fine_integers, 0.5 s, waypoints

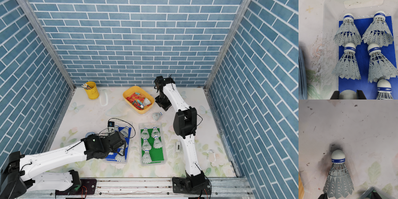R 447 -174 111, 5 -6 -100, -76 -65 0, 48. L 203 137 135, 61 7 -79, -8 -98 -15, 18. Camera -121 -67 881, 64 -1 -77, 0 -100 1
44740,-17434,11126,28192,-13089,1156,4831,20286,13659,13478,-28564,1905,-9679,1831

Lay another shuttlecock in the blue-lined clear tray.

46825,-17274,3382,28149,-13145,1189,4304,20388,14374,6542,-28653,2335,-9708,1706
